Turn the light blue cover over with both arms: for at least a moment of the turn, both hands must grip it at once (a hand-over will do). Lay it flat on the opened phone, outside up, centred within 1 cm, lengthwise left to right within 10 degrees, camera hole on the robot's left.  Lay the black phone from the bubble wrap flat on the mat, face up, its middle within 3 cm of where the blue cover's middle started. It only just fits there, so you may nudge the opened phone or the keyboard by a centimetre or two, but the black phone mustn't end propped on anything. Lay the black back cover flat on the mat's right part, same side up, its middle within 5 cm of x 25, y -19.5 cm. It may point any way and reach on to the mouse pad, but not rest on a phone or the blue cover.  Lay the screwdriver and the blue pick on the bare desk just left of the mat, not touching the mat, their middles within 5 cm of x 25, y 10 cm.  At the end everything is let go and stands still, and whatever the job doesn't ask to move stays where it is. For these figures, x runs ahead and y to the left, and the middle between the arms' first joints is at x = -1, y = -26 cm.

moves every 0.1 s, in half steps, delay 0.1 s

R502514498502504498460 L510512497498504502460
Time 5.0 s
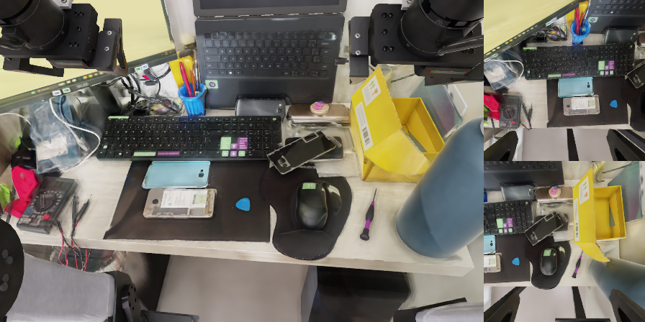C550 R542567334503589546599502490092 L441566344504588548600500491092

R502528496502506498460 L519526496496506502460
R507552493506512497460 L535548492492512503480
R511556491515518494477 L547558489494516503500
R511552493519520494487 L547554489497516506500
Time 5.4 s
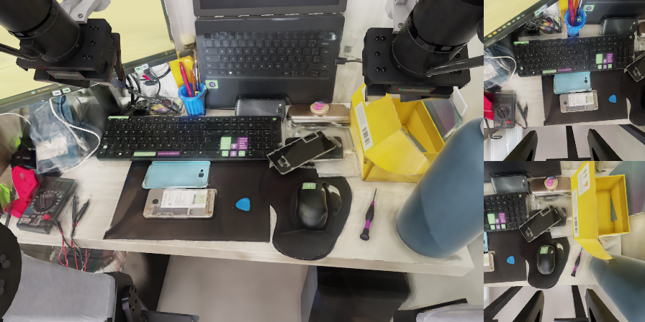C550 R543576332505590542599500488038 L445572343507591542599499486053

R512548501523522495500 L547550491499514506500
R513552508525524493500 L545550495501514506500
R513560506525526493500 L547556495499514506500
R511532509523520495500 L530536497502508504500
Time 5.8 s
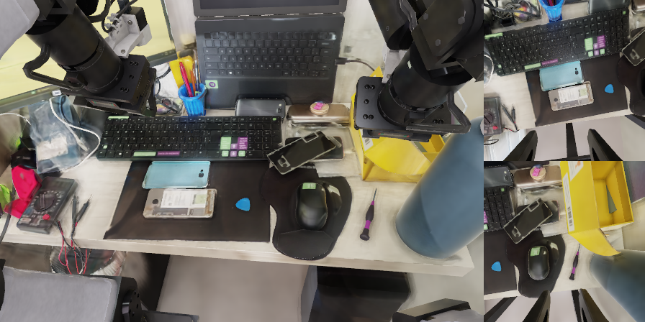C550 R544589329512589545598497480031 L454584341509593535597500475053

R513528511523522495500 L530534499502508504500
R513534513525524495500 L536538500502510504500
R514558502523524493500 L547556493497516506500
R512538503519520494500 L533540494500510504500
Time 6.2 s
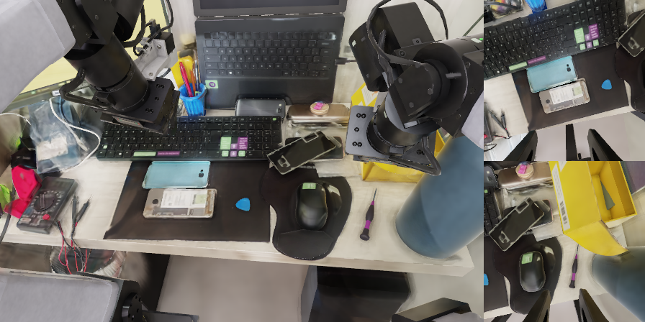C550 R545599328518586548596495472031 L460592339510595531595501467053

R513532508523522495500 L532540498500510504500
R513534511525524495500 L536548500498510504500
R514558502523524493500 L549564495493514505500
R514536504519520494500 L534550498493510505500
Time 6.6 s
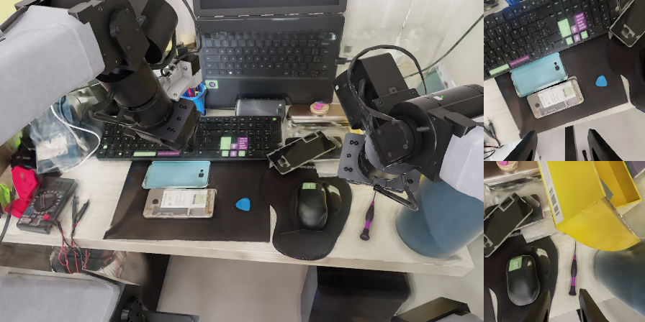C550 R546610327525583550593493465031 L467600338511596528591502460053

R513532508523520495500 L534552500495510506500
R513534511525522495500 L536554498495510506500
R514556502523524493500 L547570493491514507500
R514536504519520494500 L535554496493510505500
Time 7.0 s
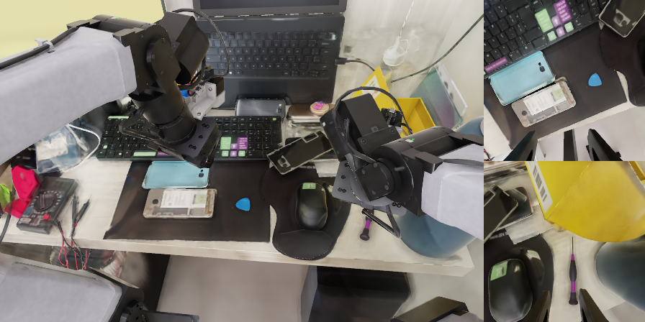C550 R547619325531580551590493458031 L473608336511597522588501452053

R515530510519518496500 L534554498495510506500
R517530512519516496500 L539554496496512504500
R519546506515516494500 L549570491491516505500
R516532504511512495500 L535556492491510505500
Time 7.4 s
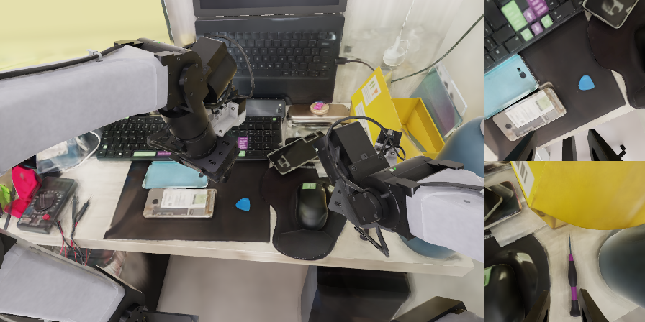C550 R549627325535577553587493452031 L480617335510598517584501445053

R515522508511510495500 L535556494491510505500
R517514512512508497500 L535554494494510503500
R521522506508506497500 L537560490491512505500
R520520502507506495500 L530554487491510505500
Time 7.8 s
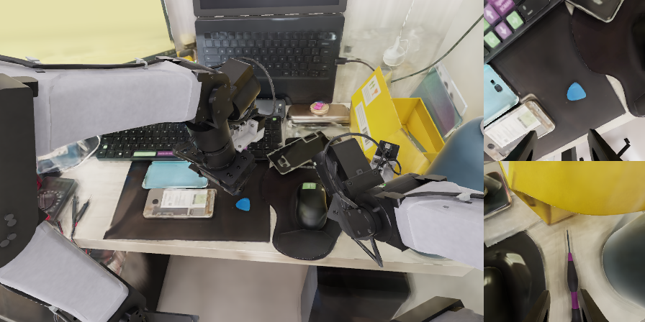C550 R550633325536576554586494449031 L486626335509599513580501439053

R516512504507504495500 L521544490491506505500
R511508507505502494500 L515538492491504505500
R512506503503502494500 L509538489489502507500
R512506501503502494500 L507534489489502507500
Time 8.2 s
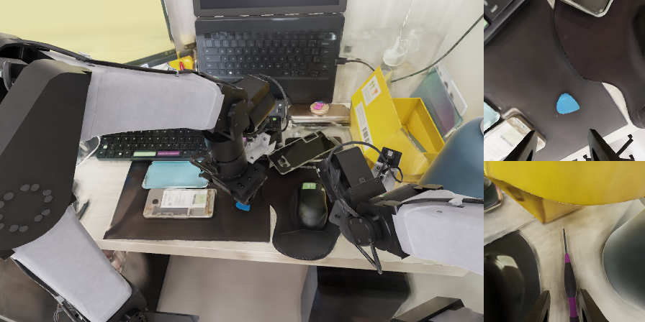C550 R551636325537575555585496448031 L489633334507599509577500436053

R512504499501500494500 L507526491491502505500
R512504497501500494500 L507520491494502503500
R512502499501500494500 L507518493494502503500
R510502497 L505520492491502505500
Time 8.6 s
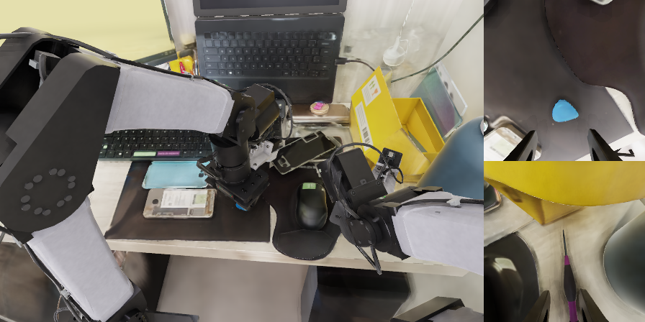C550 R551636325537575555585496448031 L490637334504600506576500435053

R510502497 L503522492491500507500
R508502497 L503514494493500505500
R508500497 L504504496
R506498499 L506498499
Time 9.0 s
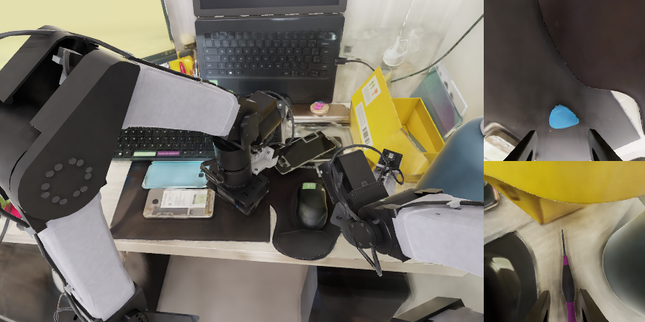C550 R552637325537575555586496448031 L490640333502600503576500435053

R506498499 L506498499
R504498500 L506498497
L506498497
L504498498
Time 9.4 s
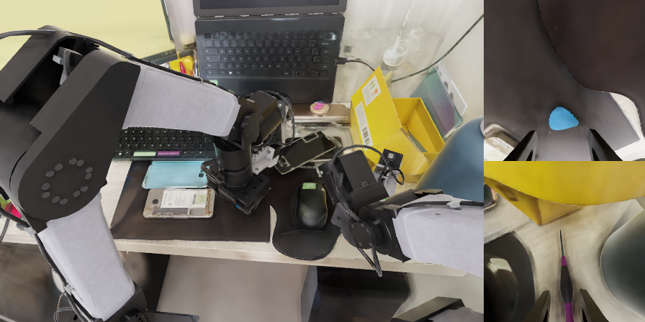C550 R552637325538574555585495448031 L490640333503600503576500435053

hold
L498498496
L497500494
L497500494
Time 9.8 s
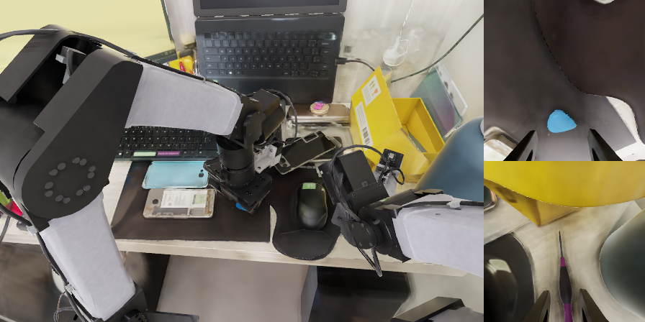C550 R553636325539574555585494448031 L491640334503600504576500435053

L495500493
L496500496
L498500496
hold
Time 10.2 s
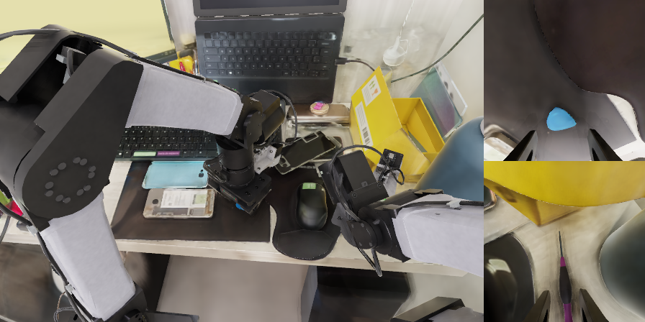C550 R553637325539574555585494448031 L491640333502600502576500435053

hold
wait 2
R500506500496502500500 L500506502498500502500
R502512500492502497500 L500512502
R502518500491502495500 L502514502496500502500
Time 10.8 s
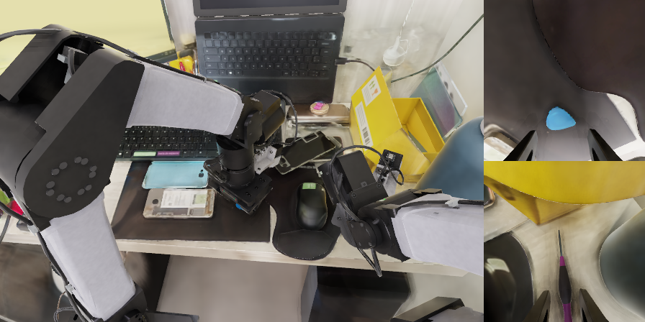C550 R553638325539574554585493448031 L491640333501600502576500435053

R502512504492502497500 L500514502
R499508510494504497500 L501510506498500502500
R498502514496504498500 L501508506
R498502516496504498500 L503504508
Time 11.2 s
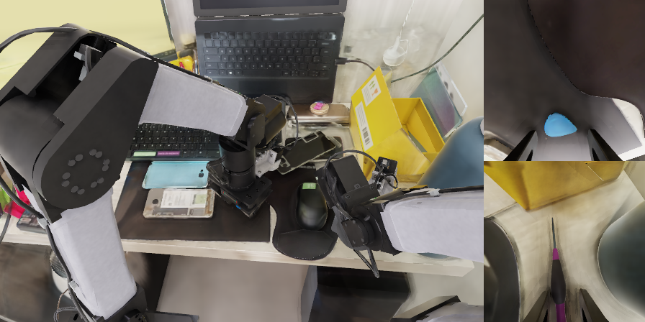C550 R554642323542577548585486449031 L491642333500600499576500435053

R497508510494504499500 L500504504
R498510504494502499500 L500504504
R496510498494502501500 L500504502
R497510494494502503500 L500504502
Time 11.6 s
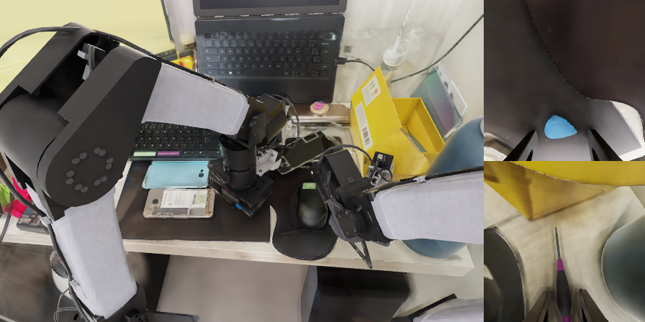C550 R554641326545575548583484447031 L491642333500600499576500435053

R495510491492500503500 L500504502
R497510492492500503500 L500504502
R495510491491500505500 L500504502
R495510491491500505500 L500504502
R495508491491500505500 L500504502
R495508491493500505500 L500504502
R495508493493500505500 L500504502
R495508493493500505500
R495508493494500503500
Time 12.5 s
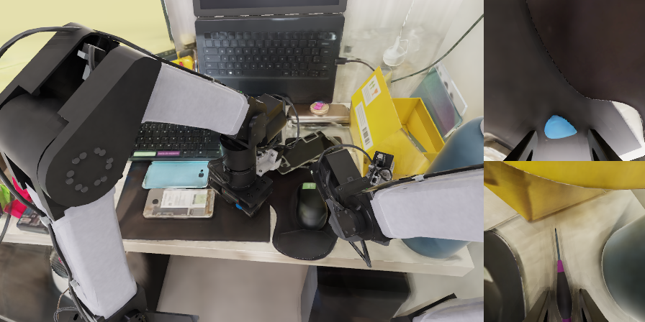C550 R554641326545575548583484447031 L491642333500600499576500435053

R495508493496498504500
R497506494496498502495 L500504502500500500495
R497506494496498502495 L500504502500500500495
R497506492496498502494 L500504502500500500494
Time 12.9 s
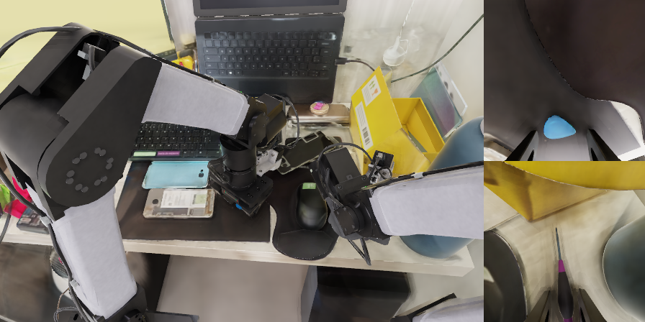C550 R554642326545576547583484446027 L491642333500600499576499435050

R499506492496498502494 L500502502500500500494
R501506492496498500494 L498502502500500500494
R503506490496500498494 L498502502500500502494
R503504490496500498494 L498502500500502502494
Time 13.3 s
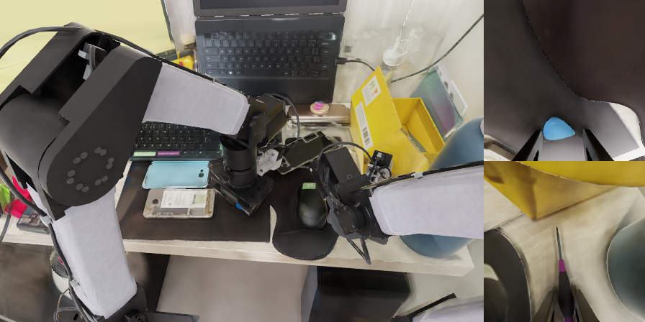C550 R553642326543577547583486447019 L491642333501600499576499435041

R505504491496500498494 L498502500500502502494
R507504491496500498494 L496502500500500502494
R505504491496500498495 L496502500500500502494
R505504491496500498495 L496502500500500502494
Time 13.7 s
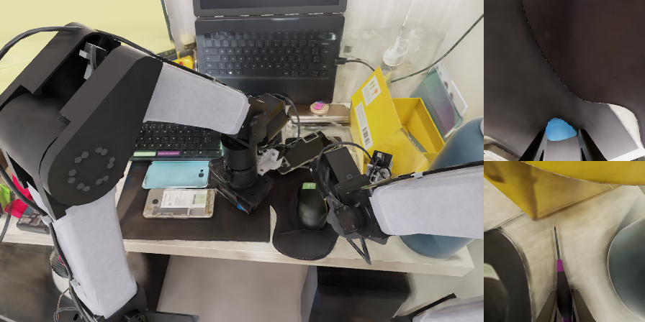C550 R553642326543577547584486447016 L492642333501600499576499435033

R505504491496500498507 L496502498500502502494
R505504491 L494502497500502502494
R505504491 L494502497500502502495
R505504491 L494502497500500502495
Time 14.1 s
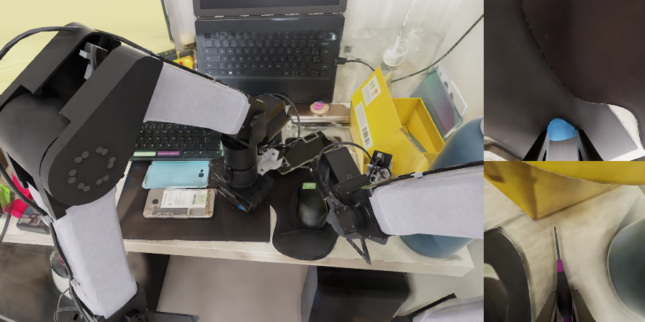C550 R553642326543577547584486447016 L492642333501600499576499435029

R505504491 L494502497500502502507
R505504491 L494502497
R505504491 L494502497
R505504491 L494502497
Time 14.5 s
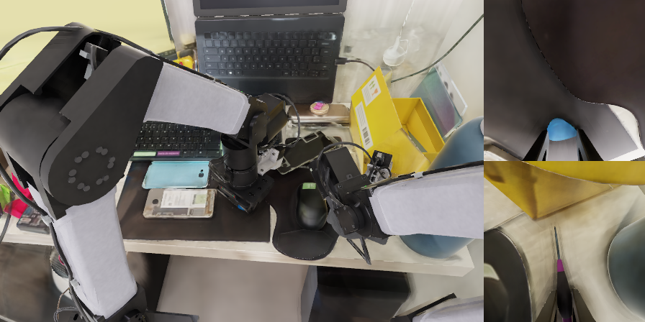C550 R553642326543577547584486447016 L492642333501600499576499435029

R505504491 L494502497
R505504491 L494502497
R505504491 L494502497
R505504491 L494502497
R505500491498500498500 L494496497502502500500
R503496492500500498500 L496488498504500498500
R503486492508498501500 L496472498509502495500
R501476494513498506500 L496454498515502492500
R498462500517500506500 L488438501519500488500
R490448513519500506500 L483422506522500484500
R480432520516500502500 L458428511520502486500
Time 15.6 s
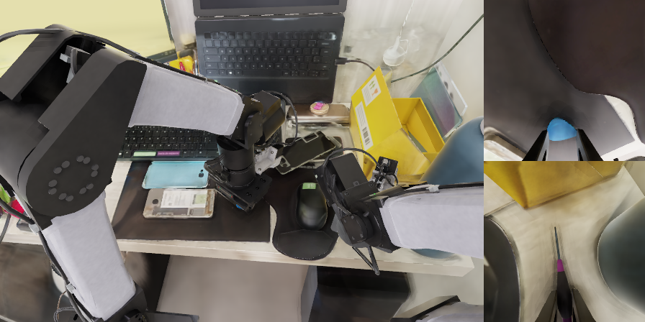C550 R554641322542578546584486448016 L491639333504600503576499435029

R469418523510502499500 L430442514513502491500
R466416530510502499500 L429460506507502495500
R458420538514504502500 L426466500502506498500
R450434533512504501500 L422468493500508498500
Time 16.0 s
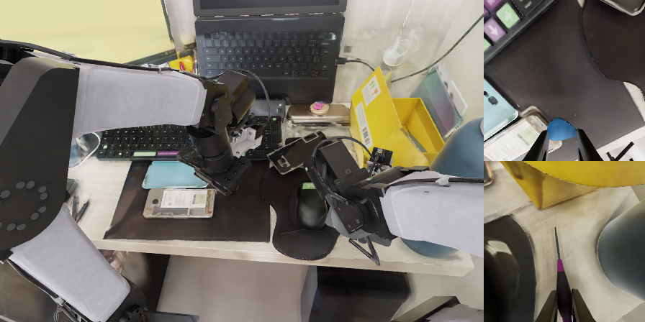C550 R549635322540580545586485450016 L482632338508599511579501438029

R438440533512502501500 L414468492498508498500
R427448542515500506500 L410470494496504500500
R418452545521500510500 L415474490494502499500
R412456549525500513500 L419476489492502499500
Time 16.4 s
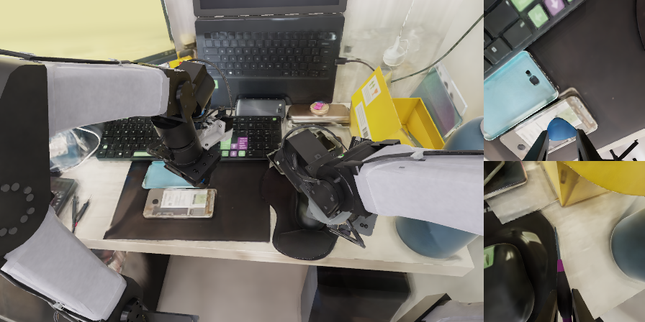C550 R540631323538582543587484454016 L468630341505599511581502441029

R405458554526500517500 L420474491490496499500
R401458555526500519500 L422474495490494499500
R397458557526500521500 L423474503490492499500
R422462548524500519500 L454478501492496497500
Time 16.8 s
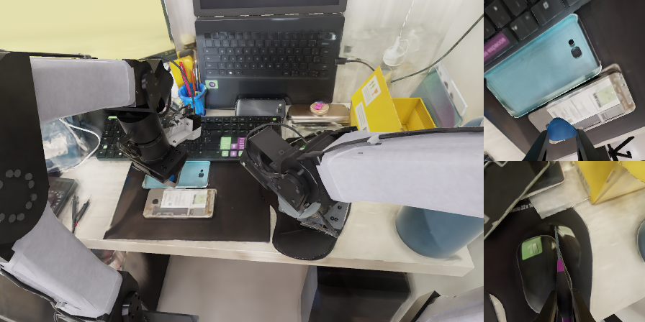C550 R527629326533583546589488457016 L452629342502600507585502447029

R420462547524500519500 L452482497492496499500
R412462549524498521500 L442484496490494499500
R391460556526496523500 L425482504490490501500
R383458555525494527500 L415490507492490501500
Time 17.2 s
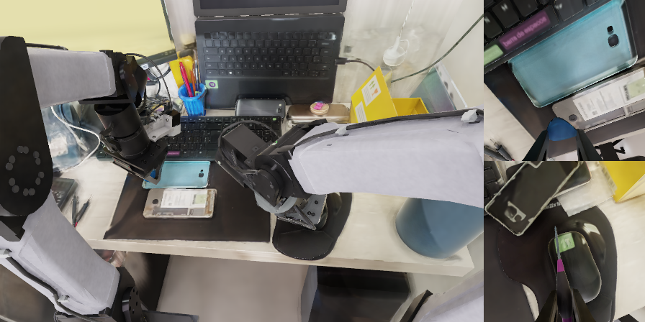C550 R517628328528583548591493459016 L442629344502600503588500453029

R381458557525496527500 L417494503494496501500
R379458557525496529500 L421498501494500501500
R377458557525496529500 L419504505
R381458555525494529500 L418506509498506502500
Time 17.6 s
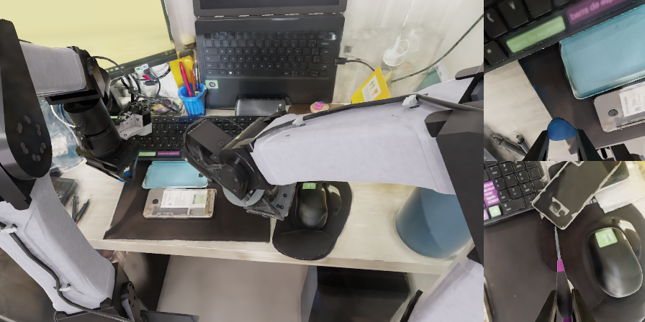C550 R504627332522583551593498463016 L428632346502600499592498460029

R385456554525494529500 L422508509500508502500
R406458550525498527500 L444498512504510502500
R420458545523500525500 L456500515506510503500
R431460541523500525500 L462502518508510503500
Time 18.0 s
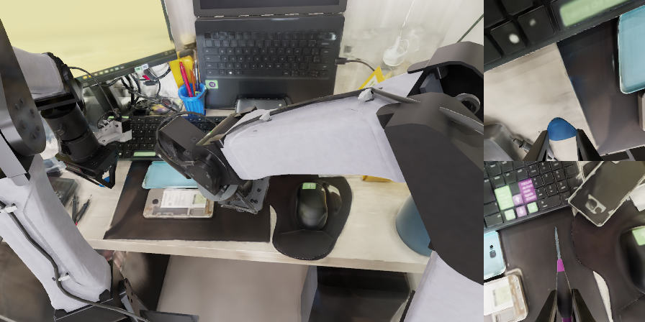C550 R493627335516583553594504467016 L417636346502600496592496460029

R433460541522500523500 L462506518506508503500
R435460539522500523500 L462506516506506503500
R439458539522500521500 L472496515506506503500
R448460536522500521500 L482494514508504503500
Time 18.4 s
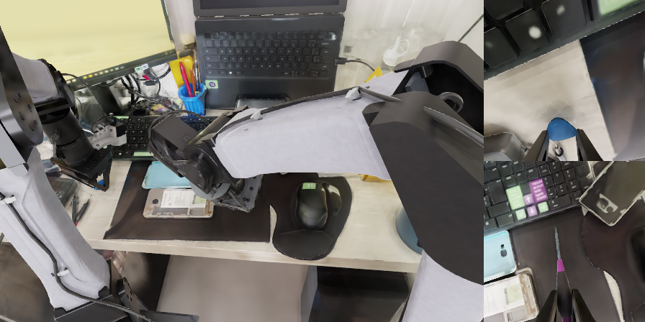C550 R490627336513583554594506467016 L413640347502600496591496459029

R452460535520502520500 L489494511506504503500
R454460533520502518500 L489500509506504503500
R454462533520502518500 L491504505
R456462533520502518500 L492504503
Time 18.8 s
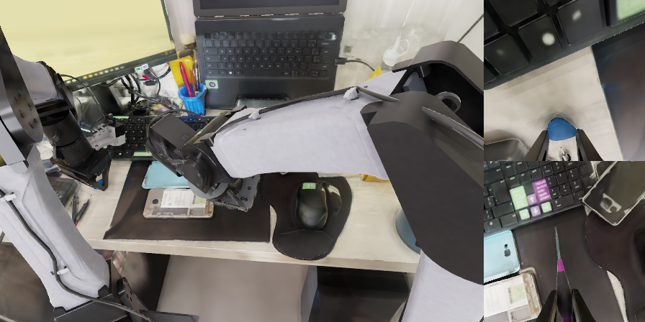C550 R489626336512583554594507468016 L411641348502600498591498458029

R462466530518502516500 L494504499
R475474525515502512500 L496506496
R486482519511502507500 L499502492
R495490511508502503500 L499500490
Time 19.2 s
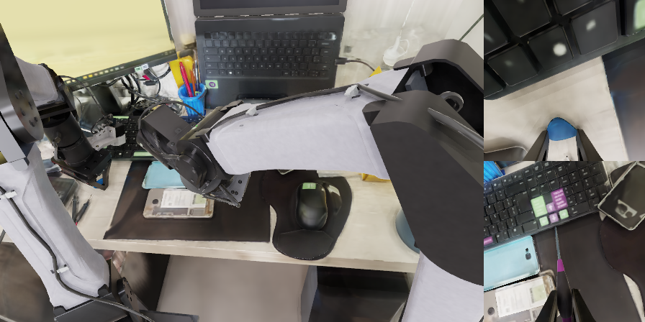C550 R484623339507581559593515468016 L411642350501600500590499457029

R499494506 L499500488
L499500488
L499500488
L499500488
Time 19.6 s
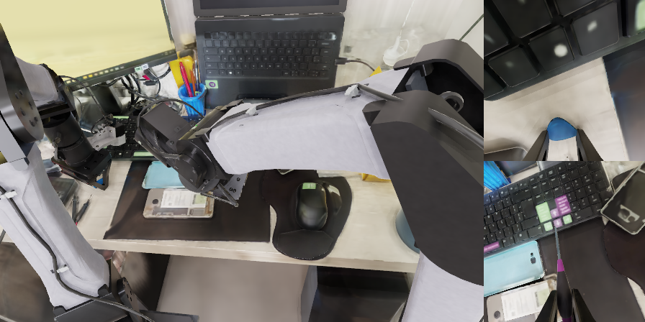C550 R484622340506579561593517468016 L411642350501600500590499457029

L499500488
L499500488
L499500488498502500516
L499500488498502500516
L502500486498502498509
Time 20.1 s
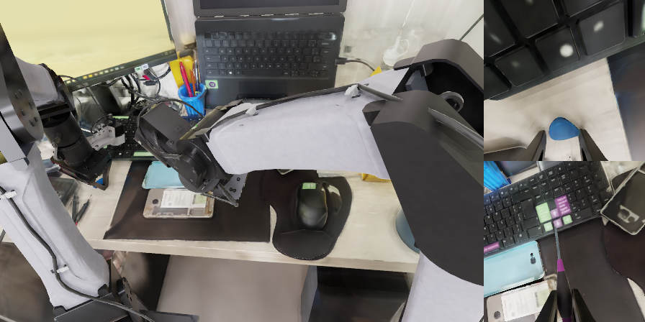C550 R484622340507579561593517468016 L410642350499600500590501457040

L510500481496502496500
L510500481496502496500
L510500481496502496500
L510498481
L510496481
R498502498 L510488481498502498500
R496502500 L510482483502502498500
R476506499502498502500 L508470483504502500500
R456510501502496504500 L508460483508502501500
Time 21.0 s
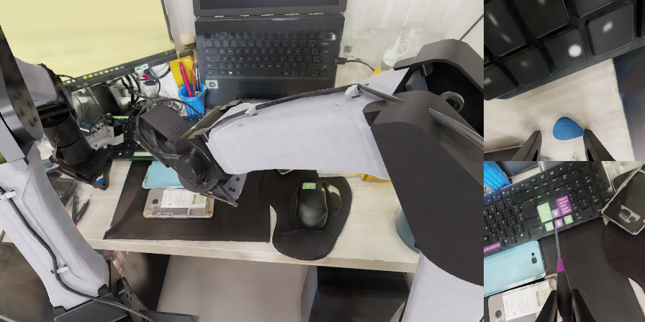C550 R483621340506579561593518468016 L409642350499600501591501458044

R431520502501494506500 L504442482512502499500
R417522505503494508500 L498426486518502498500
R417520507505496511500 L493418487519502494500
R415520507505496513500 L494408483521504488500
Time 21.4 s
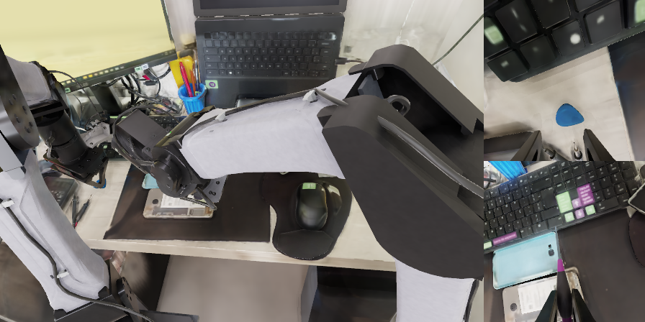C550 R472624340502579562594520472016 L408638350497600506591505458044

R415518509505496513500 L498400480522506482500
R414518511505496513500 L498390486524506481500
R413520508505496513500 L495376491530508479500
R413522508505496513500 L499372492532508479500
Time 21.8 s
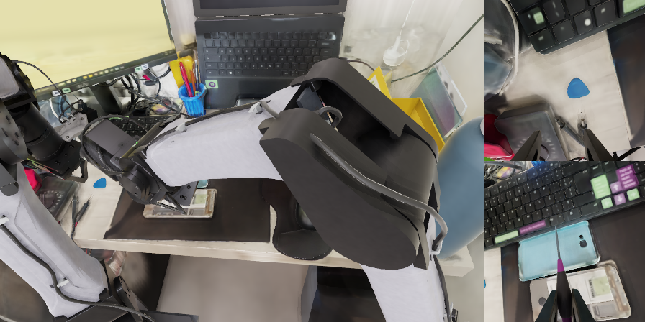C550 R458626341496577564594525476016 L403628347502599513592504460044

R413522506505496511500 L505376489531510477500
R413522506503496510500 L510378487529510477500
R413522506503496510500 L511380487529510477500
R417524507503496510500 L514384485529510479500
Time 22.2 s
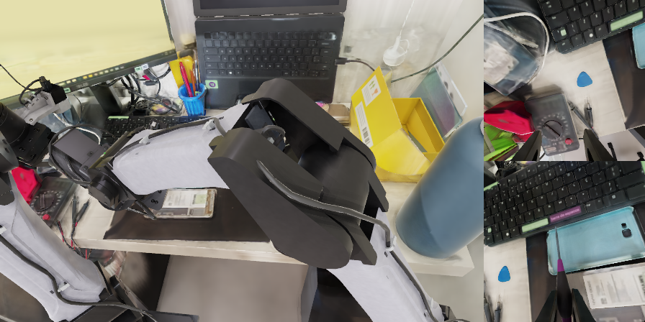C550 R444628342489575565593531480016 L398614347509596525592502461044

R419530505503496508500 L520398486526510481500
R423532505503496508500 L526412487524510485500
R431532504501496506500 L531426489520510486500
R457526503 L531436493517508490500
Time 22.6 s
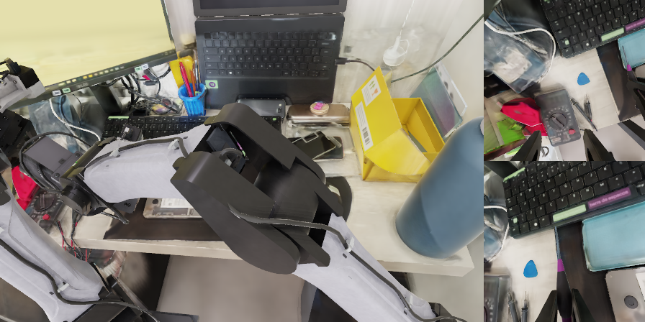C550 R429631342483573566592537483016 L395605345515593533592499460044

R470530503500498502500 L529444495515508492500
R478536502 L527450495513506493500
R476542501 L525454495513504495500
R476542499498498500500 L523456496513504495500
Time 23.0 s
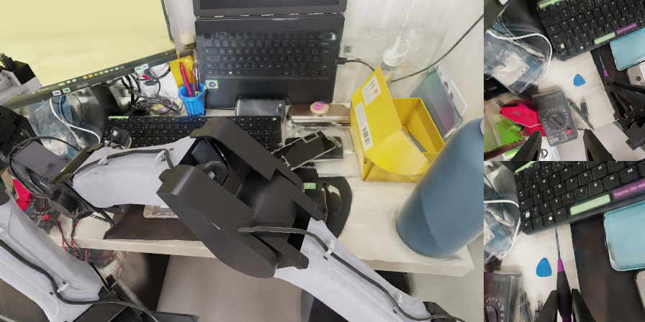C550 R423633343480572567591539485016 L396603345518592534591498458044

R486542498 L523458496513504495500
R492538499 L518460498510502497500
R492534501 L514468500508502499500
R490532501 L508484499
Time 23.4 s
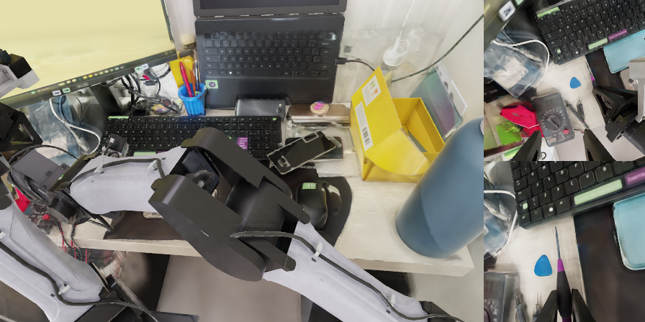C550 R421637343480572567591539485016 L398599345520591537590498457044

R490528501 L504498498
R488526501 L500506500
R490526501 L498506500
R492522501 L498506500
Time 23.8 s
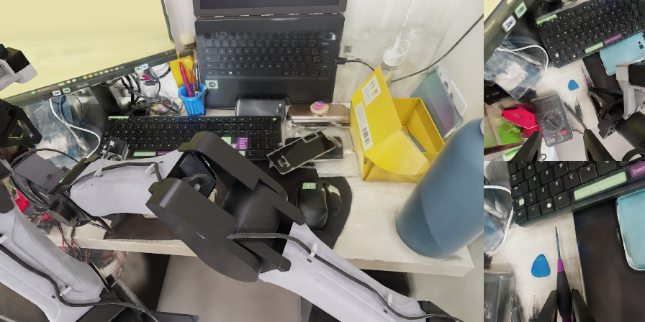C550 R420639343481572566591538485016 L399597345521590539590498456044

R492520501 L498506500
R492518501 L498506500
R494518501 L498506500
R494518499 L498506500
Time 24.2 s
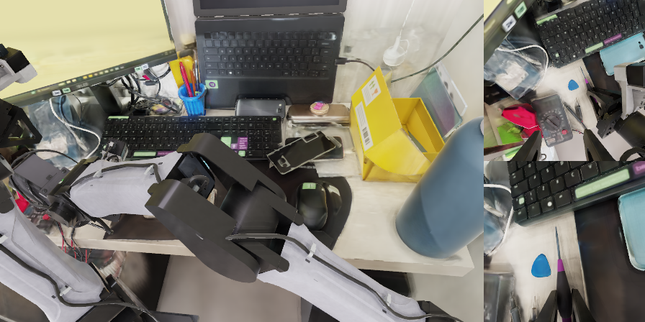C550 R420639343481572566591538485016 L399597345521590539590498456044

R496518500 L498506500
R496518500 L498506500
R498512500 L498506500
R498506500 L498504500
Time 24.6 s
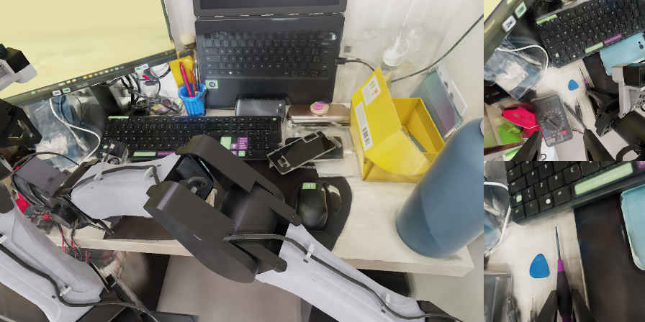C550 R420641343480572567591539485016 L399597345521590539590498456044

R500506498 L498506500
R500506498 L498504500
R500506498 L498504500
R502506498 L498504500
